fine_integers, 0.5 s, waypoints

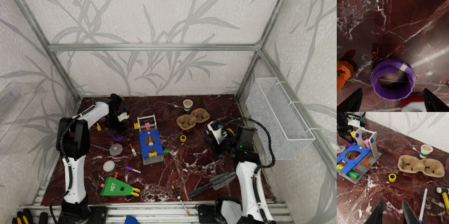R 283 -257 202, 67 55 -50, 64 -77 1, 29. L 422 223 44, 1 0 -100, -52 -85 -1, 87. Camera -121 -72 892, 63 0 -78, -1 -100 0
28284,-25667,20152,-23127,-8498,-13395,2883,42180,22318,4416,-30206,8451,-107,8683

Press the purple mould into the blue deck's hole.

28273,-25637,20171,-23097,-8504,-13395,2928,42035,22322,2689,-30261,8280,52,8748
